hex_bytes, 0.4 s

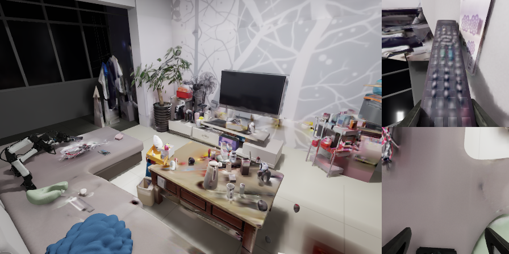R -1491 1056 1747, 25 89 37, 82 1 -57, 94. L -1816 1280 2518, 9 35 93, -13 93 -34, 53. Camera 1366, 0 40 92, 100 0 0

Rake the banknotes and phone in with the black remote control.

8008008008008008000007CD8E76D871F7F481CDB7
